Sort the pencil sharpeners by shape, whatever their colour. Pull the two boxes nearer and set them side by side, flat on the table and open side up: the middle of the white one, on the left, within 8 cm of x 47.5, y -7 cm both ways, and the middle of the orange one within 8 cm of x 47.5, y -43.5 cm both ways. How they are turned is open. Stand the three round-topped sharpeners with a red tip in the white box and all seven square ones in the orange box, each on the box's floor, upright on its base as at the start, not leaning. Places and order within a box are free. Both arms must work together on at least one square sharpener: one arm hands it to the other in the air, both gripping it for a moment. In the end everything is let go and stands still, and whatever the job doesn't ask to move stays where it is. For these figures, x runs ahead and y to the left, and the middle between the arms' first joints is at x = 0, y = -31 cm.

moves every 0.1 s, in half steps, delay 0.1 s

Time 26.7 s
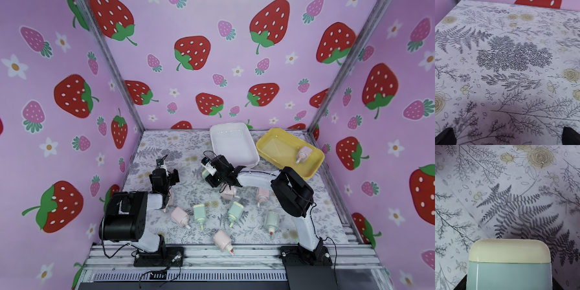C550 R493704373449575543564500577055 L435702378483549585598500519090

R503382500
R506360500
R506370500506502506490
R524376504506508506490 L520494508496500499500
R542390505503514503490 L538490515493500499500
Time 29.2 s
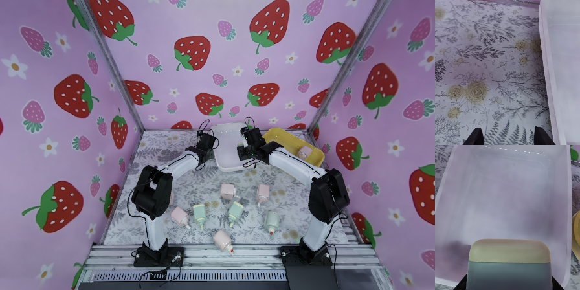C550 R542677394483575564597499526055 L486688400492574567599498515042

R605466522504540501490 L561498515476494504500
R589466515506534500490 L548502505479496504500
R592464518506536500490 L533518501480496506500
R593462519506536500490 L518534501480496506500
R601462524506540500490 L524540515482496504500
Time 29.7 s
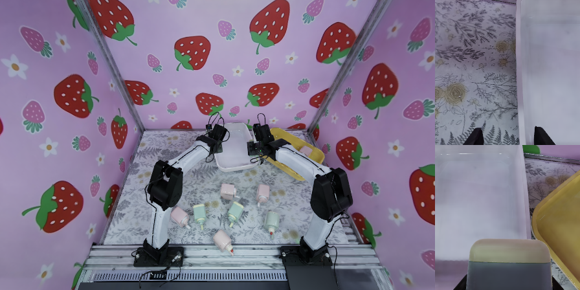C550 R556677398495575566600499508055 L496686405491579561599499516042

R584460521507534499490 L520536511484496504500
R588462525507536499490 L511532506489498503500
R591470525506538497490 L501528499492498503500
R602478528503540497490 L500528503493498501500
R586486521503534497490 L500528506494498503500
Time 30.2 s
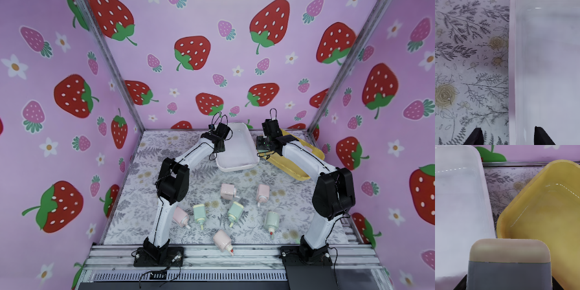C550 R570673404506573568600501490055 L499690408490582557599500516042

R591490519500536497490 L500524506494498503500
R592490521500538497490 L500514503
R601486529500542497490 L500504503
R582486519501534496490 L499504501
R589486515500536494490 L497506500
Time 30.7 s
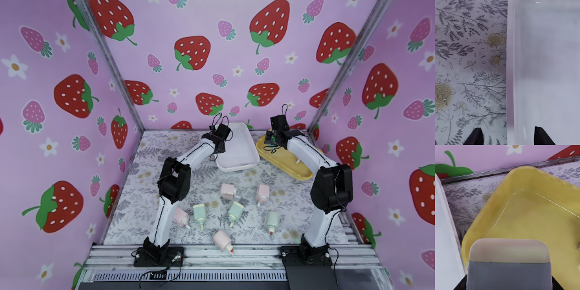C550 R583673410517573566596501474055 L499693409490582556599501516042

R593486514499538496490 L496508499
R605484522500542497490 L496508499
R588488514501536496490 L496508499
R593490508499536496490 L497506500
R592490510497538494490 L496508499
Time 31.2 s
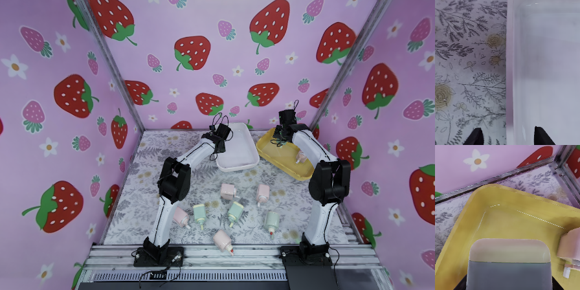C550 R597673415529573562590501457055 L499692409490582556599501516042

R596486517499540496490 L497508500
R581488510499534496490 L497508497
R581496498497532494490 L499508499
R571498494496530493490 L499508499
R564498496497528494490 L496508499
